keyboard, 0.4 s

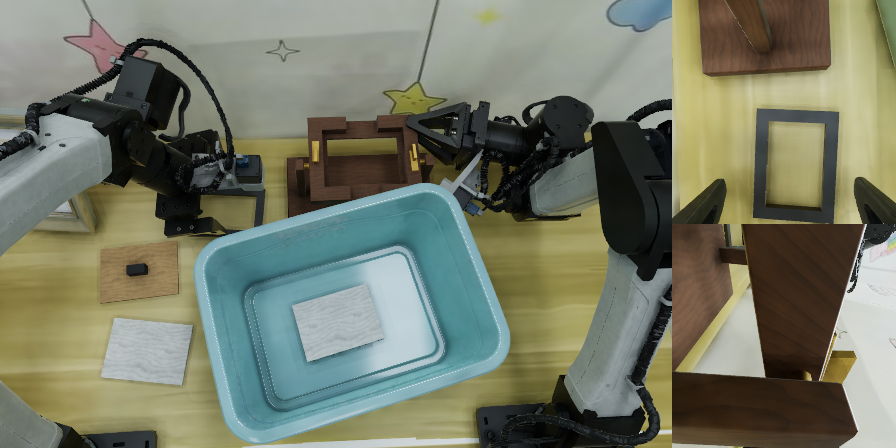R 127 623 359, -98 -1 19, -1 -100 -10, 20. L -147 675 271, 42 90 5, 1 5 -100, 93. Camera 726, 3 95 33, 100 -3 0

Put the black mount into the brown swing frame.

R> x11 L> f11 s2 k2
